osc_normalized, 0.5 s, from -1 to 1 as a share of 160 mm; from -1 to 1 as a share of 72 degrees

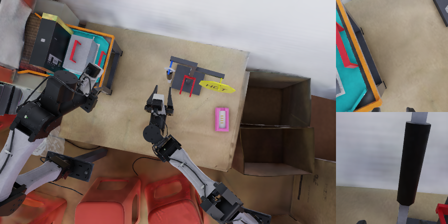R 413 82 184, 99 12 -8, 13 -99 7, 46. L 348 293 259, 52 -21 -83, -37 -93 0, 23. Camera 290 26 1010, 6 2 -100, 28 -96 0

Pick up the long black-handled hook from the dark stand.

[0.003, -0.003, -0.001, 0.001, 0.000, -0.001, 0.01, 0.000, 0.000, 0.000, 0.000, 0.000, 0.000, 0.48]
